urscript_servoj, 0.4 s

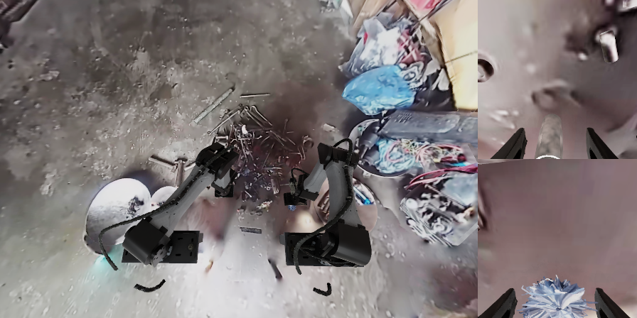R joints -16 196 77 29 0 -18, 199 -287 32, 0 0 -100, 4 -100 0, 72. L joints -31 195 89 17 0 -31, 239 92 31, 3 -1 -100, 1 -100 1, 55. Camera 52 4 1022, 38 1 -93, 1 -100 -1
servoj([-0.2798, 3.4250, 1.3505, 0.4992, -0.0016, -0.3159]) # right
rq_move(58) # right
servoj([-0.5342, 3.3988, 1.5576, 0.2984, -0.0083, -0.5355]) # left
rq_move(104) # left

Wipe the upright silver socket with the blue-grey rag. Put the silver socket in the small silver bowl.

servoj([-0.2798, 3.4256, 1.3548, 0.4948, -0.0016, -0.3159]) # right
rq_move(59) # right
servoj([-0.5350, 3.4114, 1.5448, 0.2878, 0.0009, -0.5363]) # left
